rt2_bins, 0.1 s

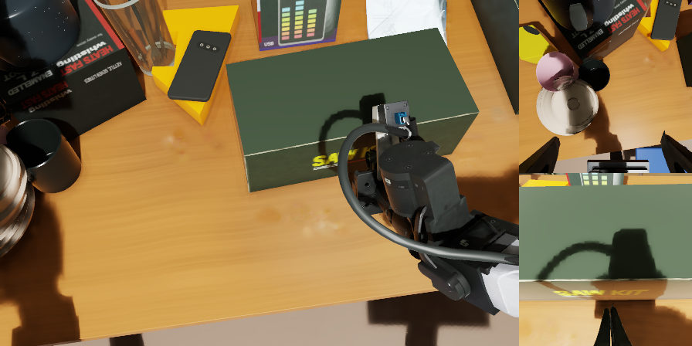R 327 -130 115, 82 18 -54, 21 -98 0, 0. L 274 342 304, 43 -1 -90, 0 -100 1, 92. Camera -1 -1 711, 45 4 -89, 3 -100 -4

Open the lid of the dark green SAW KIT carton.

0 129 130 127 128 126 128 255 128 128 128 128 128 128 0
